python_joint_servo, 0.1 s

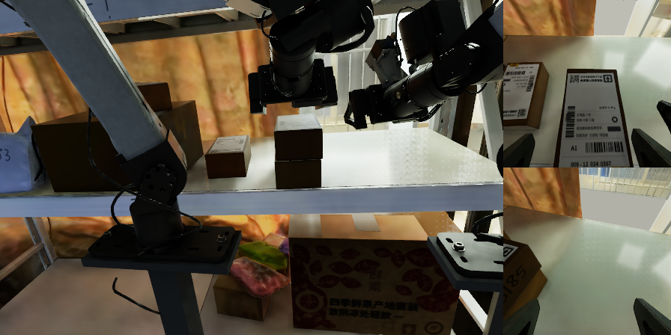R joints 27 59 15 19 4 2, 290 -94 111, 84 35 -42, 38 -92 -1, 92. L joints -66 70 45 -41 -51 -62, 220 56 150, 82 8 -57, 11 -99 2, 91. Camera -312 21 236, 91 20 -35, 18 -98 -9
right.servo_j([0.474, 1.027, 0.261, 0.329, 0.075, 0.039])
right.gripper.move(0.092)
left.servo_j([-1.159, 1.217, 0.781, -0.717, -0.899, -1.077])
left.gripper.move(0.091)

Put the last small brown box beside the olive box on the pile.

left.servo_j([-1.052, 1.003, 0.669, -0.686, -0.832, -0.848])
left.gripper.move(0.092)
